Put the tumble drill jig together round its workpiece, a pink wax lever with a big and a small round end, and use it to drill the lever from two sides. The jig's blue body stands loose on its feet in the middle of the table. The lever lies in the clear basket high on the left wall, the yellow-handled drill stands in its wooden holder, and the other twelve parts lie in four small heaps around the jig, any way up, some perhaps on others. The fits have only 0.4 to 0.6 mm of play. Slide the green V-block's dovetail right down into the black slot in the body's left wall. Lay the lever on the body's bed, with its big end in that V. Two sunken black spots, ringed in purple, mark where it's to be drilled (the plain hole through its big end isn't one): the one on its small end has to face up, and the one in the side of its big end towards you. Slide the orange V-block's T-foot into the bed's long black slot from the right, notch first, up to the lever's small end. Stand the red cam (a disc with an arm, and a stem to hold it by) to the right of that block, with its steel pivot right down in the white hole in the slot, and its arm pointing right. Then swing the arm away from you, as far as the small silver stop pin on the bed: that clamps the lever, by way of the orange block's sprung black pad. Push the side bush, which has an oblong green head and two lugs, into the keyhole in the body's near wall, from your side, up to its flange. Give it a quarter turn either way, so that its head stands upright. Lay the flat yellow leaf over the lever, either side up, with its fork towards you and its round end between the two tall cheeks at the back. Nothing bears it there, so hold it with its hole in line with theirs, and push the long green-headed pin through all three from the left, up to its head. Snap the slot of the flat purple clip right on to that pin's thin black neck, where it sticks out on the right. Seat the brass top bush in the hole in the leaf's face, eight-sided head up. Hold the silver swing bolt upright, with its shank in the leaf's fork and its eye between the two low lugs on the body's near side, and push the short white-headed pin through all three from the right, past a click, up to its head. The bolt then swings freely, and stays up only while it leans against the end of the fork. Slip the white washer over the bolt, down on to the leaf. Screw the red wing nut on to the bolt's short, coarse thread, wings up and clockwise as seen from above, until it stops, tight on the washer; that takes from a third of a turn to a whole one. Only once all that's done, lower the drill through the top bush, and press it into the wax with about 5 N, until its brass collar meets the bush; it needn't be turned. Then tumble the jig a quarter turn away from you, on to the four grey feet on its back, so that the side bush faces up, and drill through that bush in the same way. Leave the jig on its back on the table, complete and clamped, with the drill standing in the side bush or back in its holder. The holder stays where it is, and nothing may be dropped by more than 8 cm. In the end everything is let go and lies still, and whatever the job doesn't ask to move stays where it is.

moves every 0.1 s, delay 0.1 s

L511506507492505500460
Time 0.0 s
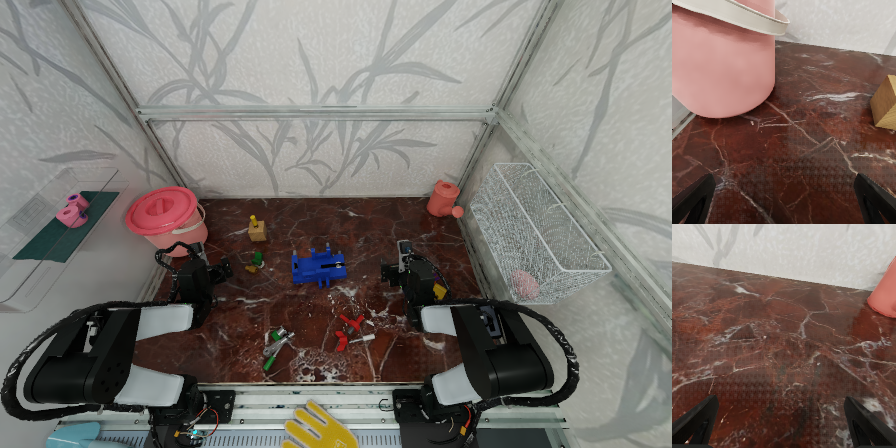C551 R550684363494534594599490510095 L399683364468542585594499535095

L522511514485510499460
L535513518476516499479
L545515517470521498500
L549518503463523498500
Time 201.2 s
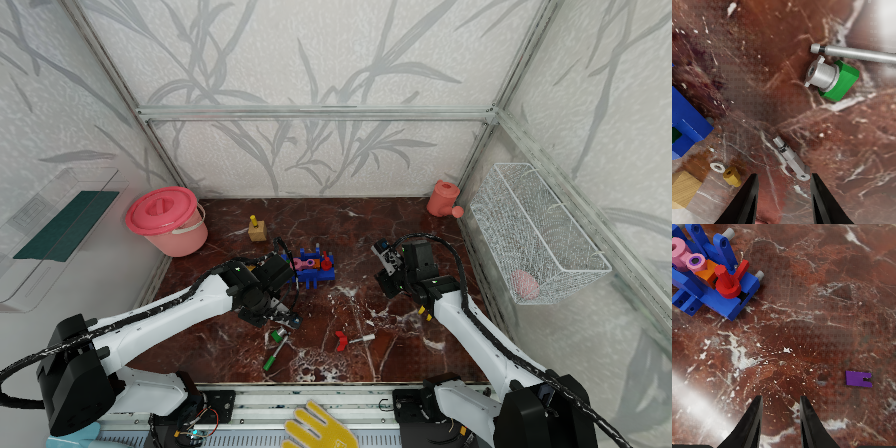C551 R531674341461572558582499557028 L452680313494597524457519412034

L501474434509514508500
L481488442511515507500
L469504452511517508500
L483524487509512508500
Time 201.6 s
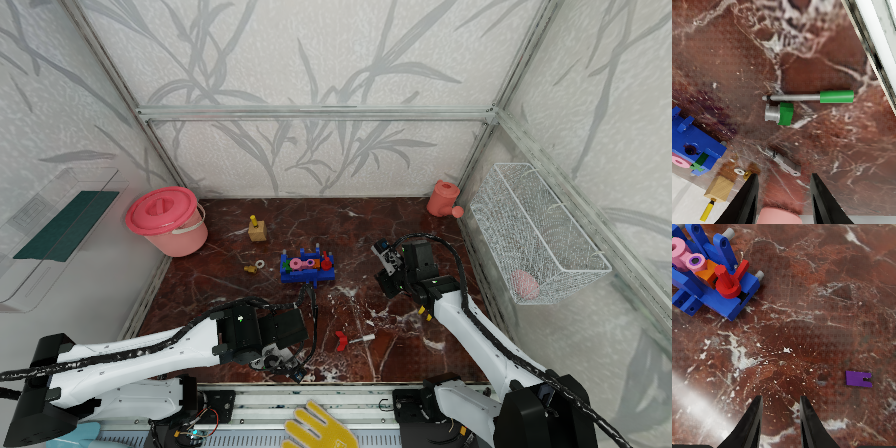C551 R531674341461572558582499557028 L455675292496594533436523427034

L506533516508506506500
L521531532506502502500
L526528534506503499500
L522520528505504497500
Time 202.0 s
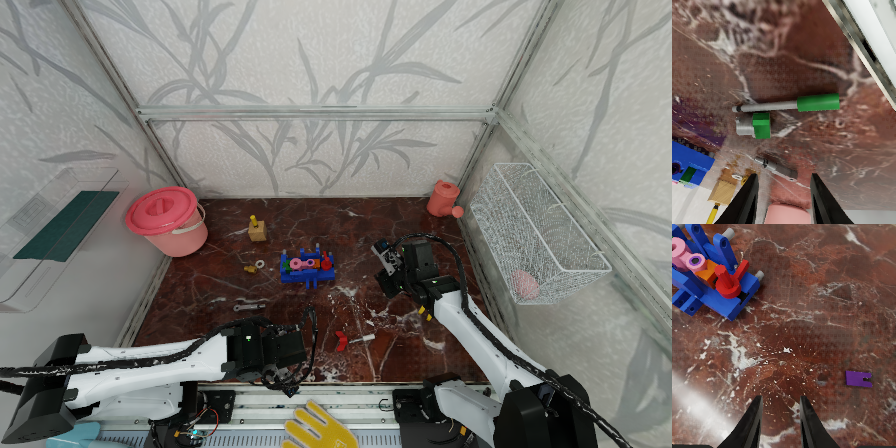C551 R531674341461572558582499557028 L453686293490592538430520432034

L518515523504504497500
L513509516503504498500
L509504510503503499500
L506501506502502500500
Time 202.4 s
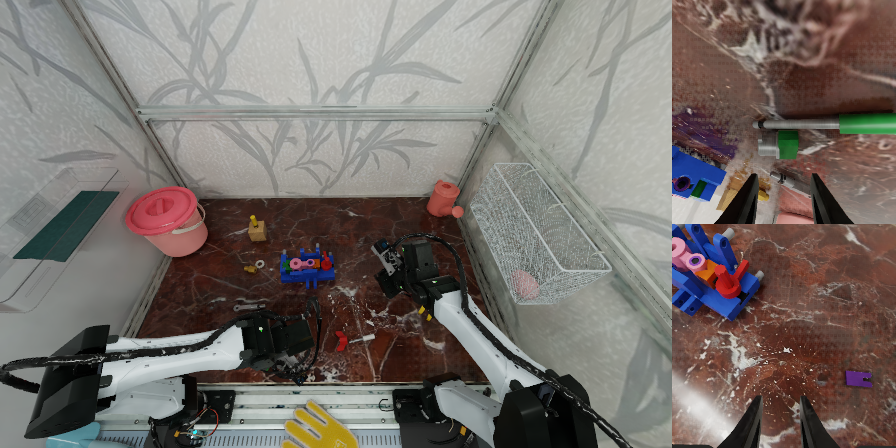C551 R531674341461572558582499557028 L457691299493591540429524434034

L503501504
L502501503
L501500503
L501500503
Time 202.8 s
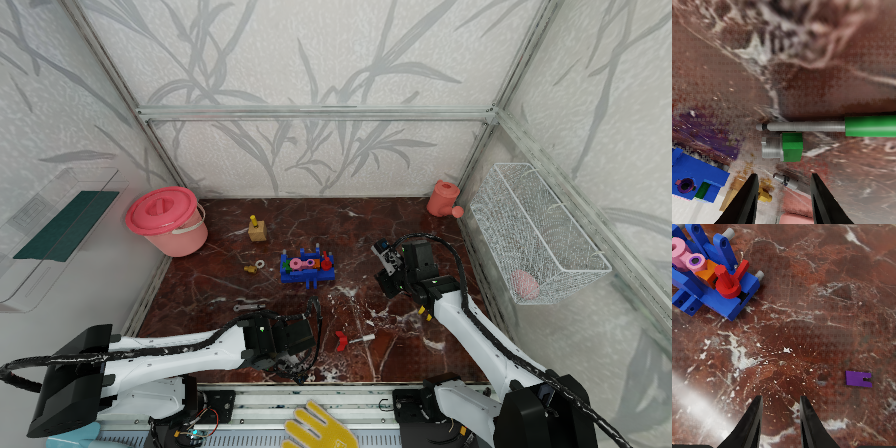C551 R531674341461572558582499557028 L458691300493591540428524435034

L501499502
L501499501
hold
hold
